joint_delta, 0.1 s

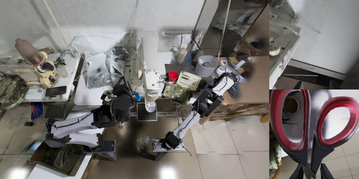R joints -49 128 117 -76 -8 -25, 315 -551 87, 14 6 -99, -40 -91 -11, 28. L joints -80 62 73 -17 -78 -116, 207 29 446, 100 -2 -1, 1 35 94, 41. Camera -192 -28 985, 54 1 -84, -1 -100 -3

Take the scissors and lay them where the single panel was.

R504404444519417557472 L500500500500500500501
